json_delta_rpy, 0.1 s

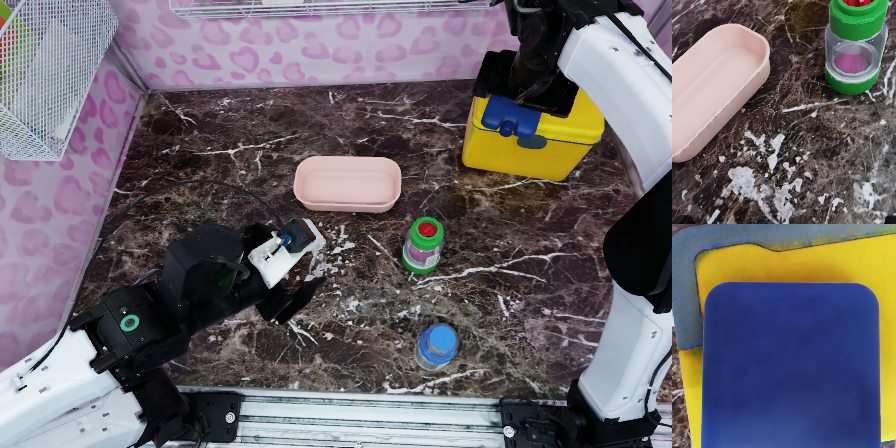R 490 -253 199, 45 -19 -87, -38 -92 1, 92. L 211 93 172, 57 -56 -59, -78 -59 -19, 81. Camera -4 -8 699, 46 9 -88, 4 -100 -8

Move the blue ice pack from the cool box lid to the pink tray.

{"right": {"grip": 1.00}, "left": {"grip": 0.88}}
